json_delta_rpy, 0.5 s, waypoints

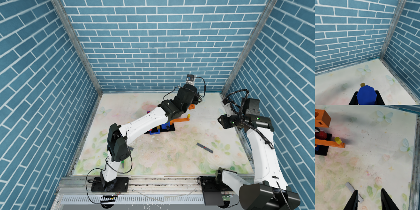R 277 -324 254, 60 13 -79, 24 -97 3, 30. L 389 -155 375, 85 -48 -23, -44 -88 18, 22. Camera -123 35 861, 64 0 -77, 0 -100 -1

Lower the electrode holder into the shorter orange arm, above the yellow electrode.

{"right": {"position": {"x": -2.0, "y": 1.3, "z": 5.8}, "rotation": {"roll": 1.5, "pitch": 0.6, "yaw": -0.6}}, "left": {"position": {"x": 8.3, "y": -11.5, "z": -33.4}, "rotation": {"roll": 3.3, "pitch": -4.7, "yaw": 3.4}, "grip": 0.00}}
